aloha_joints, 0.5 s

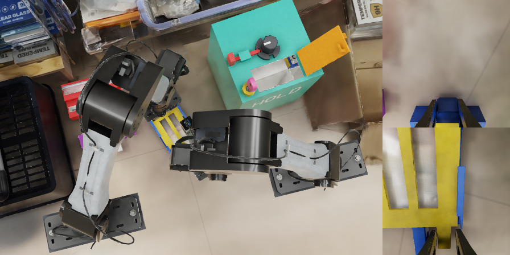R joints 72 130 33 13 8 53, 97 -28 17, 17 5 -98, 33 -94 1, 26. L joints -39 135 55 -8 -3 -58, 257 59 20, 7 2 -100, 33 -94 0, 28. Camera -8 36 1157, 16 -4 -99, -23 -97 0
[-0.673, 2.353, 0.968, -0.146, -0.056, -1.009, 0.30, 1.261, 2.267, 0.571, 0.225, 0.148, 0.918, 0.28]

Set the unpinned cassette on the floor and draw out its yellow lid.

[-0.673, 2.353, 0.968, -0.146, -0.056, -1.009, 0.00, 1.271, 2.271, 0.571, 0.246, 0.170, 0.934, 0.27]
